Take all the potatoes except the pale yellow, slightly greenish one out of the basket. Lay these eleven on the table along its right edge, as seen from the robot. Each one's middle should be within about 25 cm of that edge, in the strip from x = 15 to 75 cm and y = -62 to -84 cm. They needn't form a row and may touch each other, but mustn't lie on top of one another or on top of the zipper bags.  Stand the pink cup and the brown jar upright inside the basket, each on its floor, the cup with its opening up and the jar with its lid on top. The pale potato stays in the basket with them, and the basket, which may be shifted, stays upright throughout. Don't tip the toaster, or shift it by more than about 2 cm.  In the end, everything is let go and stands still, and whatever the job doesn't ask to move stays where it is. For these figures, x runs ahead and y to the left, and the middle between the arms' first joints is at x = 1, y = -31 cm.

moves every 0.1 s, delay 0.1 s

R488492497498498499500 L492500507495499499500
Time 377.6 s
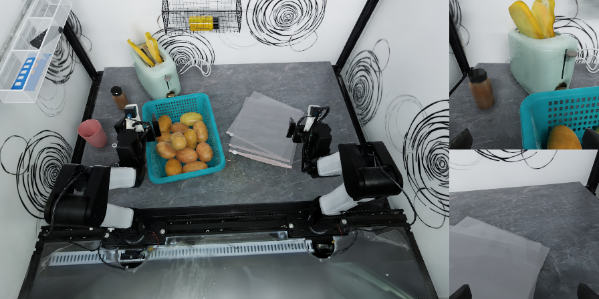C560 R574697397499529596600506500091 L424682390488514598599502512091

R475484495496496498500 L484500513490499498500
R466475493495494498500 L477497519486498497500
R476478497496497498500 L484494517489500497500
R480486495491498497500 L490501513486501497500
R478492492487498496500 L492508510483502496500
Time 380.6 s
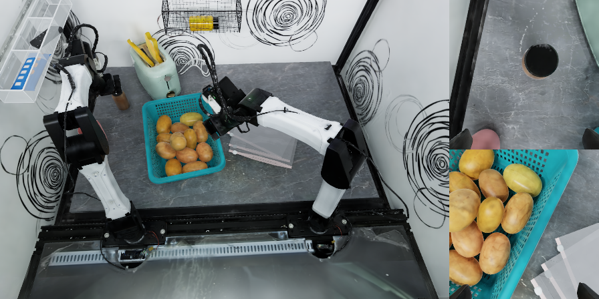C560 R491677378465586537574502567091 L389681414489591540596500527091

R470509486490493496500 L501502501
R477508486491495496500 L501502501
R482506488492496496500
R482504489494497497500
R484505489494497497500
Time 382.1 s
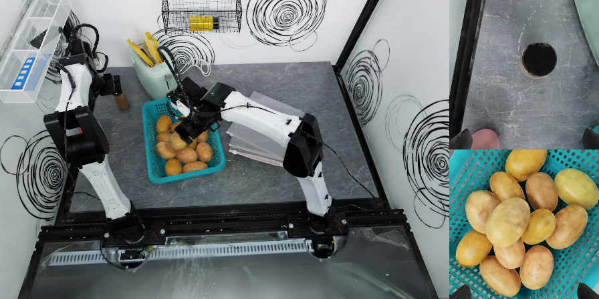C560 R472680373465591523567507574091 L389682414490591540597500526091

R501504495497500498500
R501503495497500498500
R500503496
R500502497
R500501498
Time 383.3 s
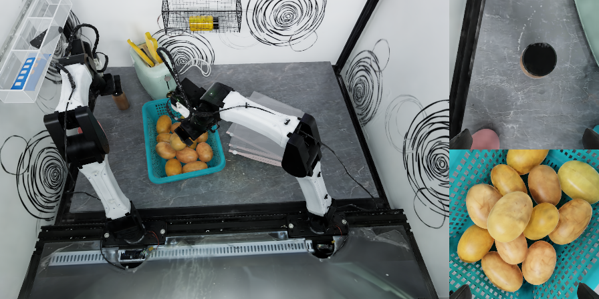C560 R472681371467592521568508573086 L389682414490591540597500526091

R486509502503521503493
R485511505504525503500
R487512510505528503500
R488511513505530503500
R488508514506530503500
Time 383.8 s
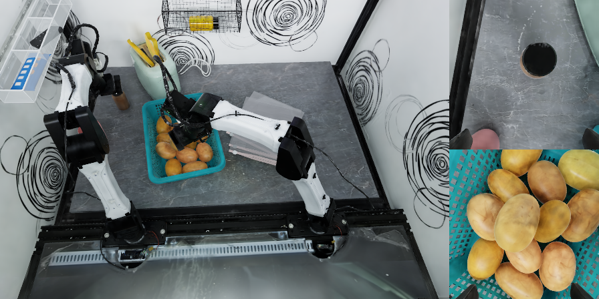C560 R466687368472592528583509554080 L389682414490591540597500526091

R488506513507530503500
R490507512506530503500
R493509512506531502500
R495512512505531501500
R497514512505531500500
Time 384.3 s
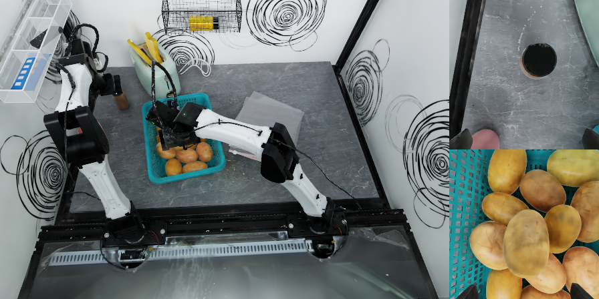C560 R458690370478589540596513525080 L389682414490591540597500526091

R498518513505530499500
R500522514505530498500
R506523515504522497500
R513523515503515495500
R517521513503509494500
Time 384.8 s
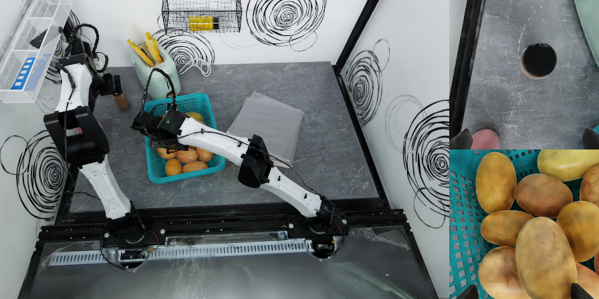C560 R452698372487588546599516498080 L389682414490591540597500526091

R512518514503505495500
R510517515503504496500
R507509517504503498500
R507510517504503498500
R507512516504503497500
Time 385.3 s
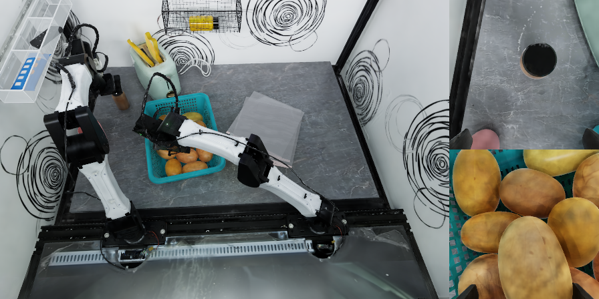C560 R453703374490588546599514495079 L389682414490591540597500526091

R506513515504502497500
R506513514504502497500
R506510513504502497500
R507508512504502497500
R507506511504502497500
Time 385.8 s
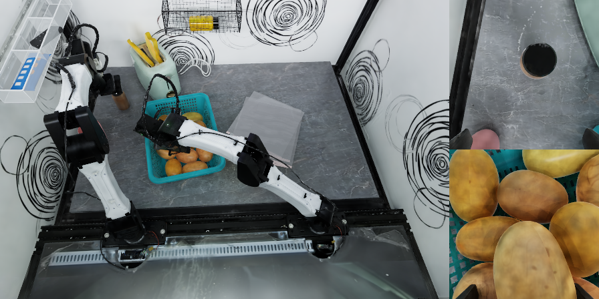C560 R453705375489588546599515494080 L389682414490591540597500526091

R507506511504502497500
R508504511504502497500
R508504511503502497500
R507503509503501497500
R506501505502501497500
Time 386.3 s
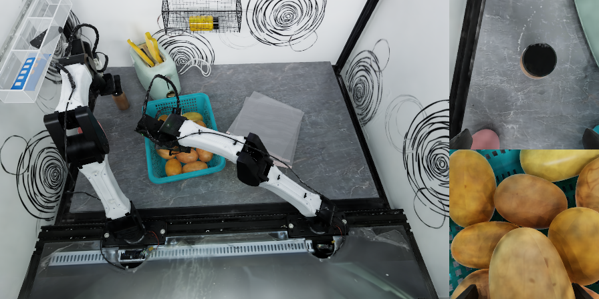C560 R454706378491587548599514493079 L389682414490591540597500526091

R503501502
hold
hold
R501500498
R501500498
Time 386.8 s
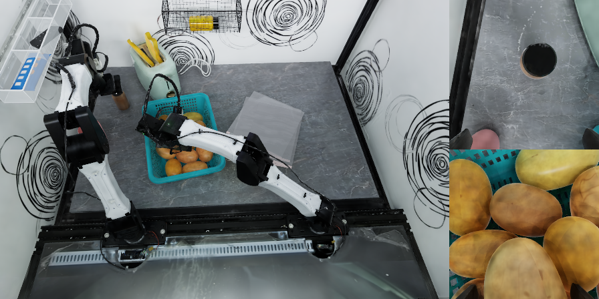C560 R455706379492586550599513492079 L389682414490591540597500526091

hold
hold
R500499500500500500460
R499499500500500501460
R499499500500500501460
R498499500500500501461
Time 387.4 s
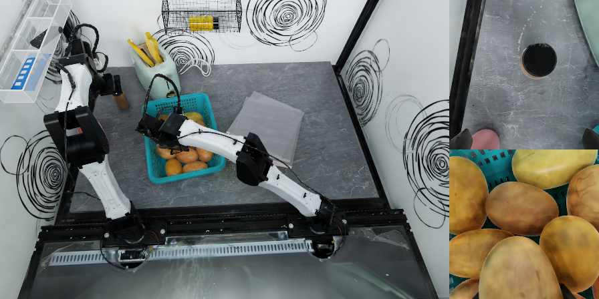C560 R455706378494587549599511493057 L389682414490591540597500526091

R498499500500500501461
R498498500500500501461
R499498500
R499499500
R500480494502500503490
R500460487503500506490
R510441484503500506490
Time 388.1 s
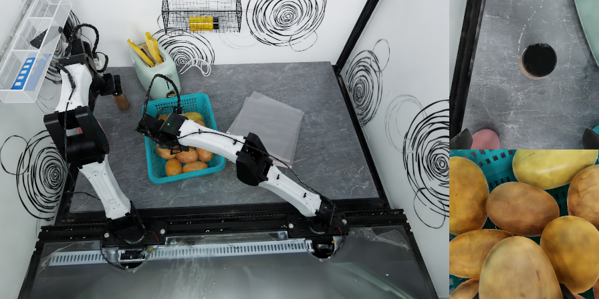C560 R455706378493586550599512493057 L389682414490591540597500526091

R517421482504500506490
R515430487504500506490
R528432493504501504490
R542440496503501500490
R557443499502501496490
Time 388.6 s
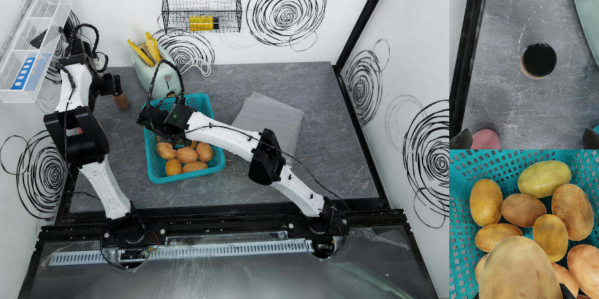C560 R462686373489585552599516494057 L389682414490591540597500526091

R564437504503501496490
R548449505503501498490
R544460504503500499490
R541472502503499498490
R545477501502499497490
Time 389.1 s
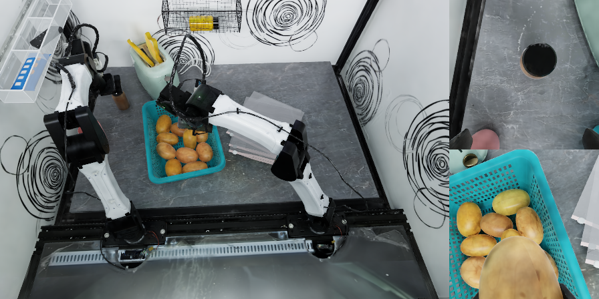C560 R480672376494585553599511493057 L389682414490591540597500526091

R534473503504499501490
R535471506505499503490
R538474505506499503490
R544478506506499503490
R535479506506499503490
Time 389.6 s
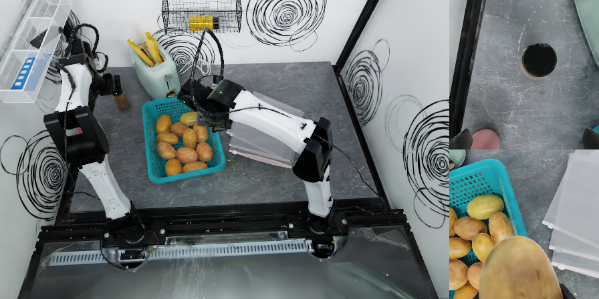C560 R496668378498584554599508493057 L389682414490591540597500526091

R533481507506498504490
R533486507507497504490
R540491507506498503490
R531488506506498504490
R528487507506497506490
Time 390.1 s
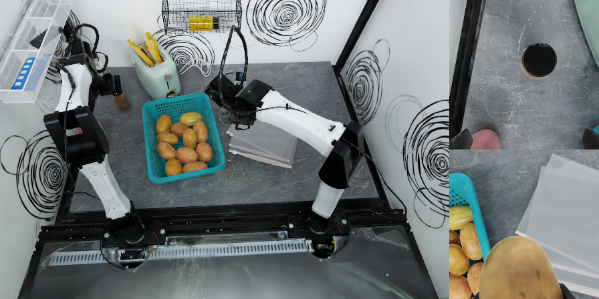C560 R512667382500582557599506492057 L389682414490591540597500526091

R529492507506496505490
R535497505506496505490
R528494506506497505490
R525493506506496505490
R525493508507495505490
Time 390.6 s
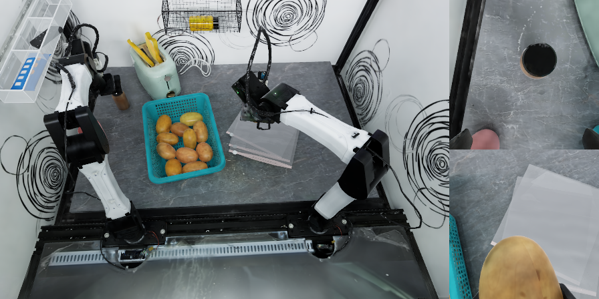C560 R528669386500579561600506492057 L389682414490591540597500526091

R532498507507495505490
R527496506506496505490
R524493507507495505490
R524493508508495505490
R530497508508494505490
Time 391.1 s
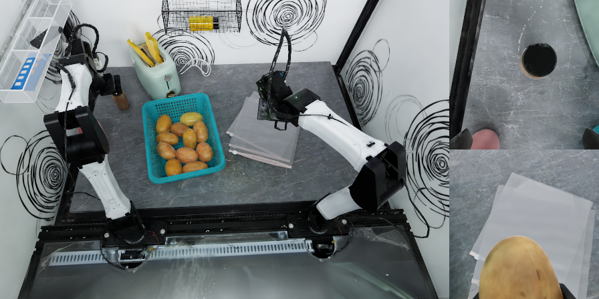C560 R541672389500578563599506492057 L389682414490591540597500526091

R525495506507495504490
R522494508508494504490
R523494509509493504490
R529497509509494504490
R523494508508494504490
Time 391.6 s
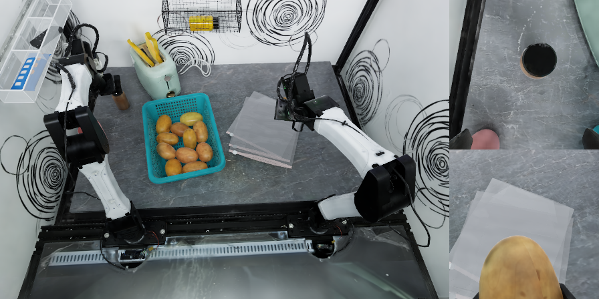C560 R557676392501576564599506491057 L389682414490591540597500526091

R520492509509493504490
R522493511510493504490
R529496510510493503490
R521494509510494503490
R519494510510492502490
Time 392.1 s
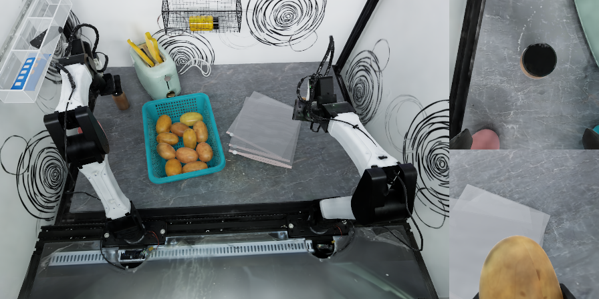C560 R573680395502575566599506489057 L389682414490591540597500526091

R521494511511492502490
R528497512511493502490
R521496510510493502490
R518499512510492502490
R520503513509492502490
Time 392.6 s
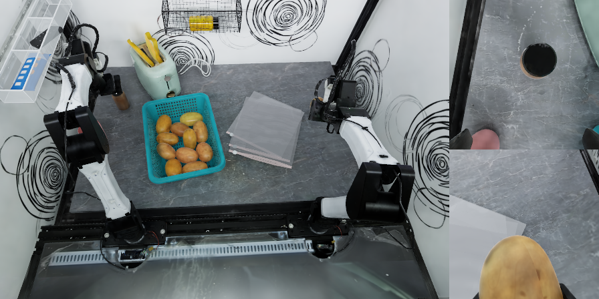C560 R585681397501571570599507491057 L389682414490591540597500526091

R526508513509492502490
R520505511508493501490
R518505511509492501490
R520505512510492500490
R526509512510492501490
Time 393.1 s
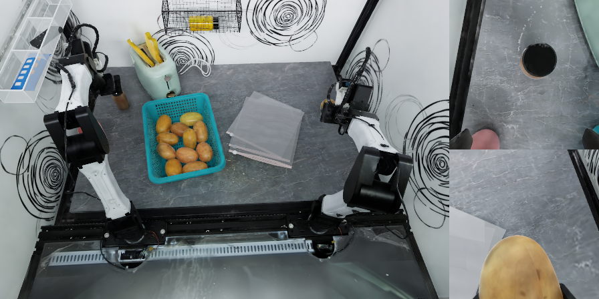C560 R598688400500570572599508492057 L389682414490591540597500526091

R520507510509493500490
R517507511509493500490
R518508511510492500490
R524513512510493500490
R520510509509494500490
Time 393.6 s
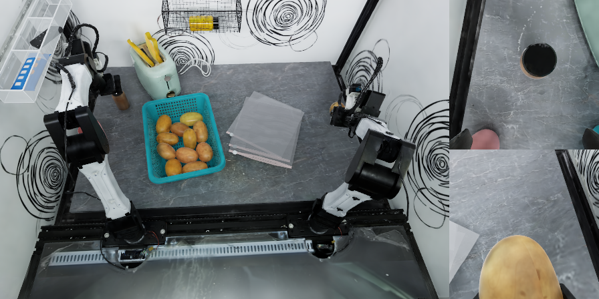C560 R611697402500568573599508492057 L389682414490591540597500526091

R516510510509493500490
R513510511510493499490
R514513511509493500490
R509506508508494500490
R501503508508494500490
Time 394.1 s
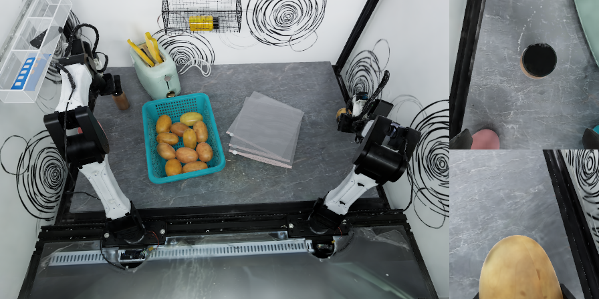C560 R620708403499568573599509493057 L389682414490591540597500526091

R496500509509494499490
R494504509509494500490
R493508505507495501490
R493506504506495501490
R494501505506495500490
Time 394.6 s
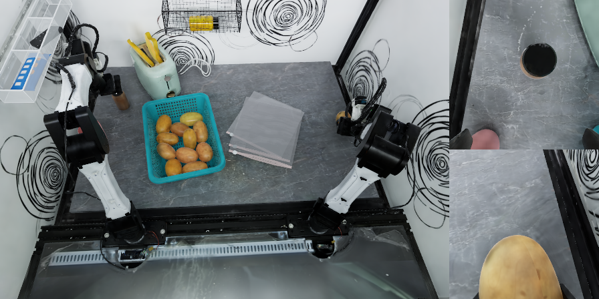C560 R621713404499566575600508494057 L389682414490591540597500526091

R495499505507495500490
R494500505506496501490
R493502503506496501490
R493501503505496502490
R493498503505496502490
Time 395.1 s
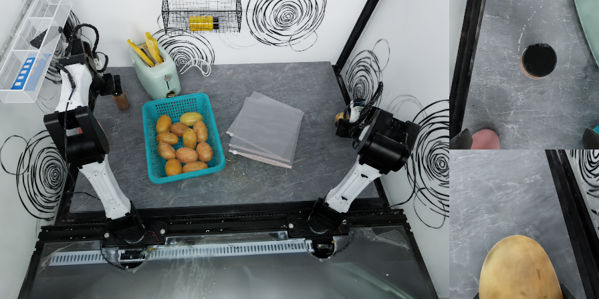C560 R621715405499565576600507495057 L389682414490591540597500526091

R493496503505496502490
R493496502505496502490
R493496502505496502490
R493496501504496502490
R492496501504496502490
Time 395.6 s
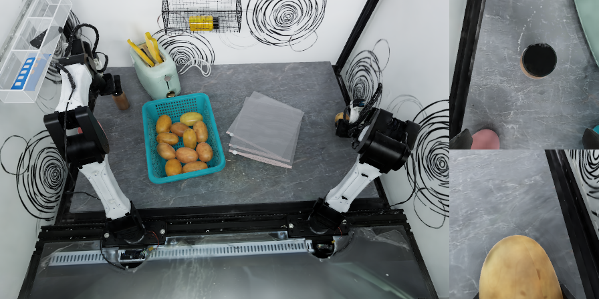C560 R621715406499564577600507496057 L389682414490591540597500526091

R493496501503497502490
R495497501503498501490
R497497501
R499497501
R500497501
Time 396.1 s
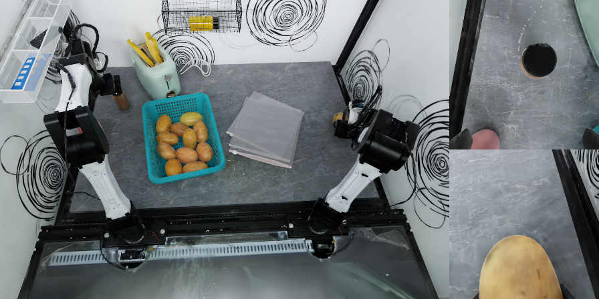C560 R619715406495562578600509499057 L389682414490591540597500526091

R501497501
R501497500
R501498500
R501498500
R501498500
R501498500
R501498500
R501498500
R501498500
R501498500500500500522
R501498501500500500522
R501498501500500500520
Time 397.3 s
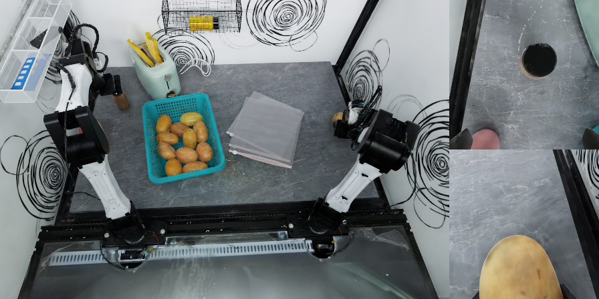C560 R619715406495562578600509499077 L389682414490591540597500526091

R501498501
hold
hold
R500478490
R500457479
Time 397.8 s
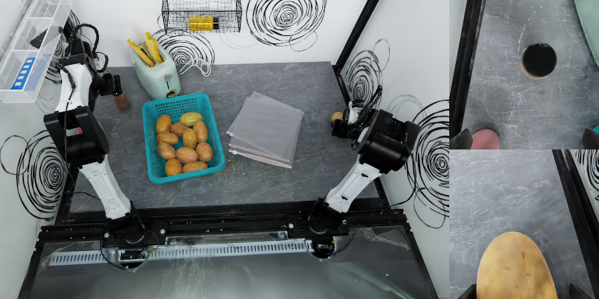C560 R619714405495562578600509499077 L389682414490591540597500526091

R494441473500498499500
R485441470499495499500
R471462474495493501500
R464479478493492503500
R457493483492492503500
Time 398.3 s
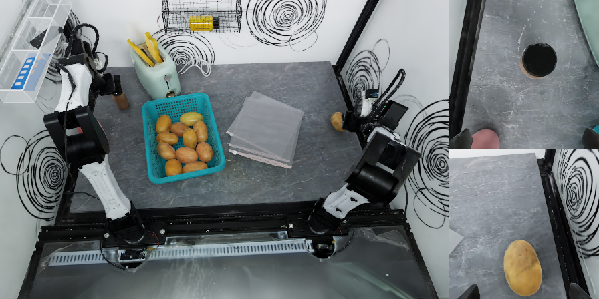C560 R617688396498558581600503500077 L389682414490591540597500526091

R452498487492491502500
R450500488493492501500
R466507489493496501500
R468512488493497501500
R467514489493497500500
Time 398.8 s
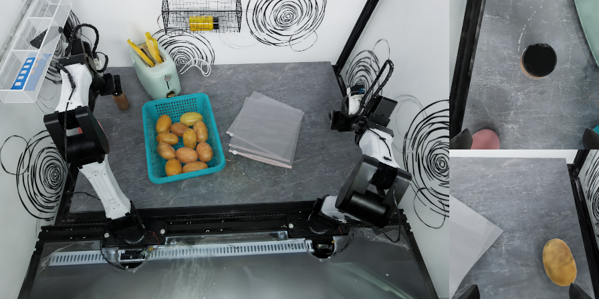C560 R601682393490559580599502511077 L389682414490591540597500526091

R457512488493496500500
R468509490494497500500
R470509491494498499500
R468512491493498499500
R459514490493496498500
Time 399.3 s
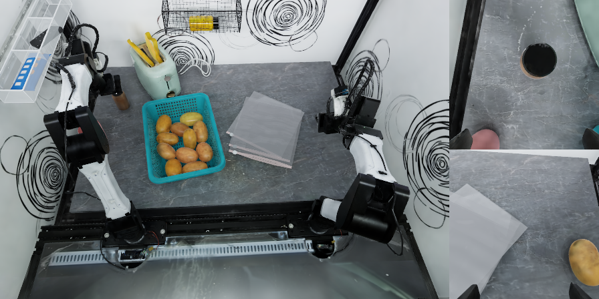C560 R586681390484561577598501519077 L389682414490591540597500526091

R470512491494498498500
R473512491494499498500
R471512491494499497500
R463513490494497497500
R473512491495498497500
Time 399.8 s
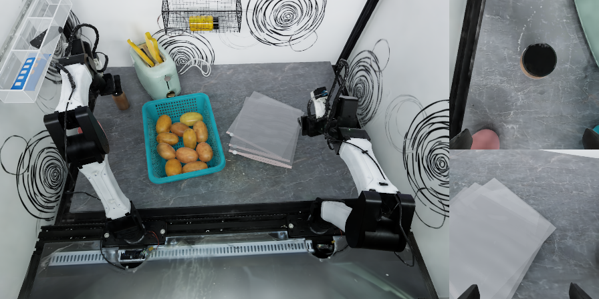C560 R569681387478563574596499529077 L389682414490591540597500526091

R475512492494499497500
R472512493494498496500
R463510492494496495500
R474508495496498496500
R476505497496499496500
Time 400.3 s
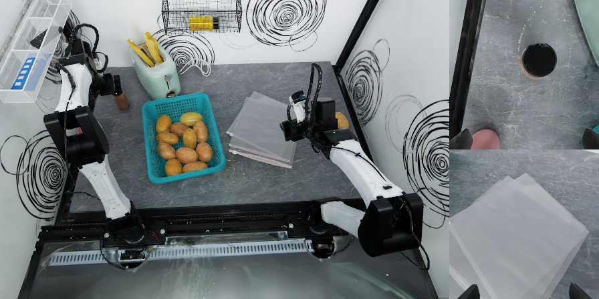C560 R554682383472567569592497540077 L389682414490591540597500526091

R473503499497499495500
R463502498497496495500
R472502500498498496500
R475502500498499495500
R471503500497498495500
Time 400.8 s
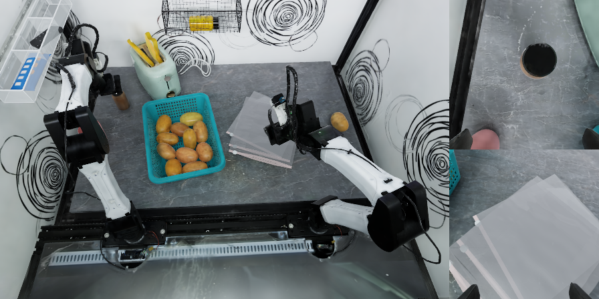C560 R542682380470569566589495546077 L389682414490591540597500526091

R462502499497496494500
R472502500498497495500
R473503500498498495500
R471503499498498494500
R461503499498496494500
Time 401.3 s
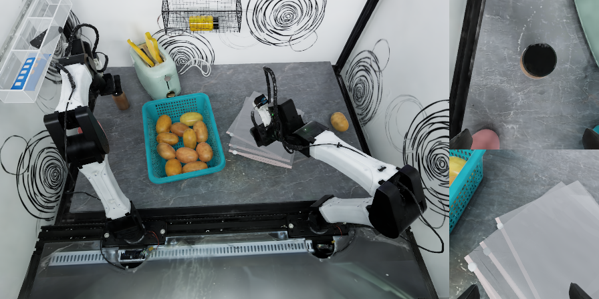C560 R527681378466571562584493554077 L389682414490591540597500526091

R470503500499497495500
R473504500499498495500
R470504499499497494500
R460503498498495494500
R469504499499497494500
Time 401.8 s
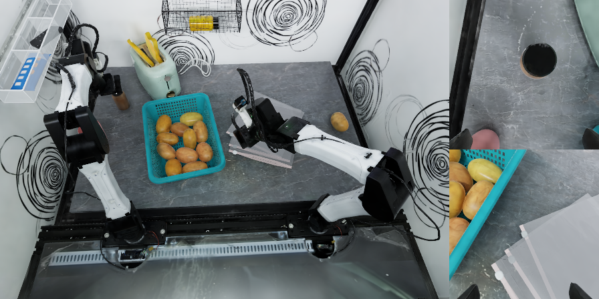C560 R511680375462573557577491563077 L389682414490591540597500526091

R471506499499498494500
R470507498499497493500
R461507497498495493500
R470507499499497494500
R471509498499497494500
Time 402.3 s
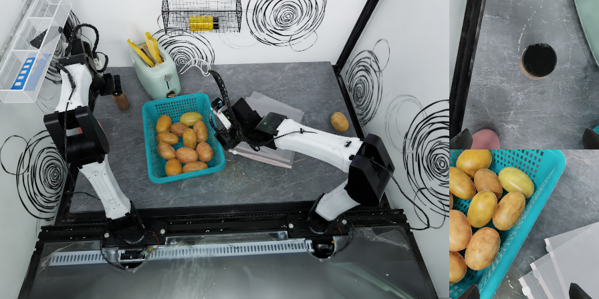C560 R497679373460575553571490569077 L389682414490591540597500526091

R469510497499497493500
R460511496499496493500
R469511497499497494500
R471513496499498494500
R469513496499498493500
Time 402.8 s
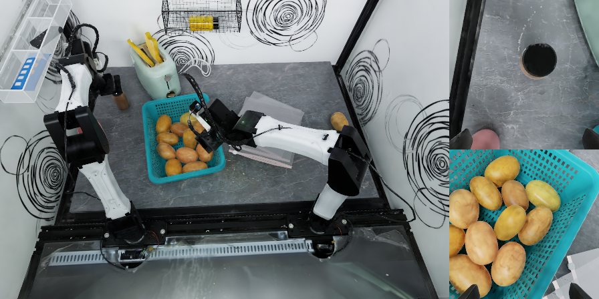C560 R484680371458577549566489574077 L389682414490591540597500526091

R460513495499496493500
R469514495499497493500
R472517494499498493500
R470518494499498493500
R463518494499497493500
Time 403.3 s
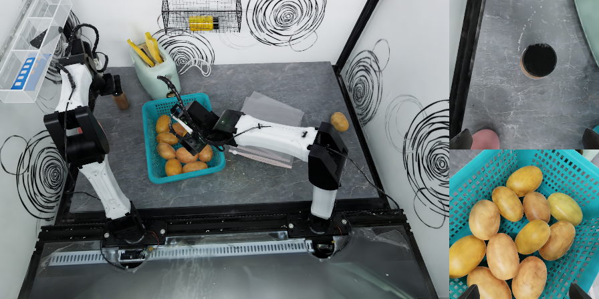C560 R469680368457578546561488578077 L389682414490591540597500526091

R470519494499498493500
R477520495499499493500
R482520496500500493500
R481519497500500494500
R483520496500500494500
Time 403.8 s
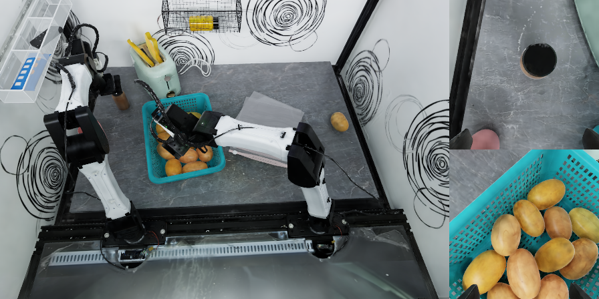C560 R457681365456579543557488581077 L389682414490591540597500526091

R487520497500500494500
R490519498500500493500
R491518499501501494500
R492518499501501494500
R492519498501501494500
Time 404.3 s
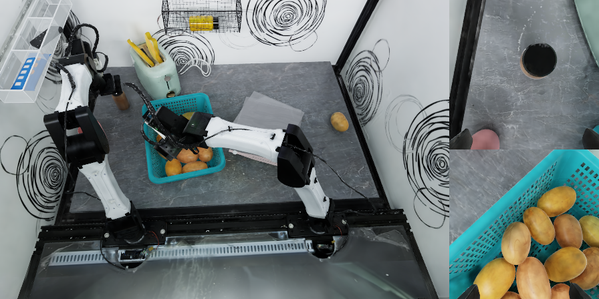C560 R452682364456579542556488582077 L389682414490591540597500526091

R492520498500500494500
R494519499500501494500
R497519499500501494500
R499518499501501494500
R499518499501501495500
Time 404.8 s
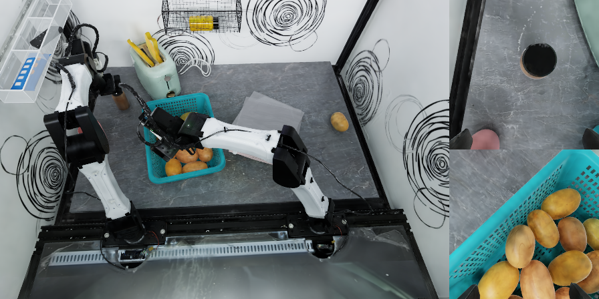C560 R450682364457580542555487582077 L389682414490591540597500526091

R499518500501501495500
R499518500501501495500
R500516500500501496500
R500510500500501497500
R501502501
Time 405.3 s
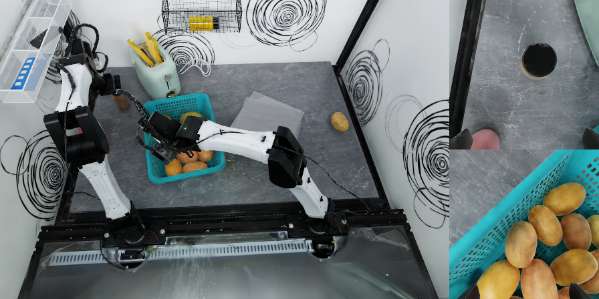C560 R450687363461582542555485582077 L389682414490591540597500526091

R500498501
R500498501
R500499500
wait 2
R499513506494503501491
R497527511487505502491
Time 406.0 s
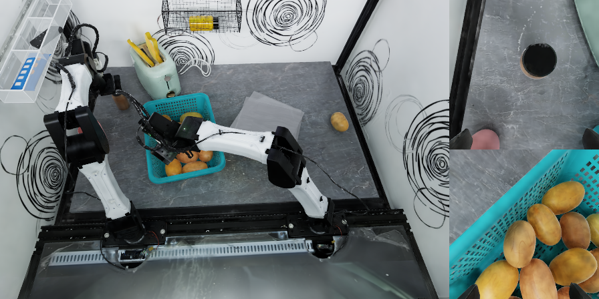C560 R450687363461582543556484581074 L389682414490591540597500526091

R497529510487505502495
R498538512485505501500
R498540510484505501500
R493538509484505503500
R495529505488503503500
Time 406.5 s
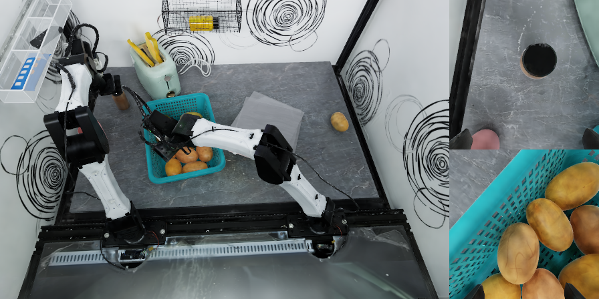C560 R448700369463587533563497578069 L389682414490591540597500526091

R496526502491501502500
R494520501495500502500
R492521502496499502500
R491521503497499502500
R492517504498499503500
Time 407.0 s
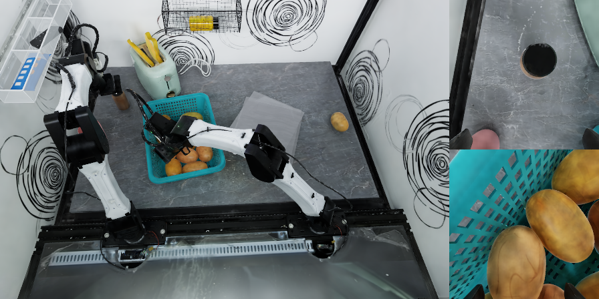C560 R447709370465589528564501577069 L389682414490591540597500526091

R492512504498500503500
R492509504499500504500
R493510504498500503500
R495512504498499502500
R495513503
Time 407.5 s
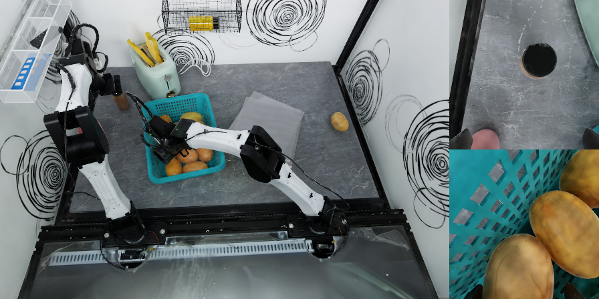C560 R445713371464589528564501577069 L389682414490591540597500526091

R496510503
R496505503498499503500
R496502503499499503500
R496501503499499503500
R496501502499499503500
R496501502499499503500
R497501502
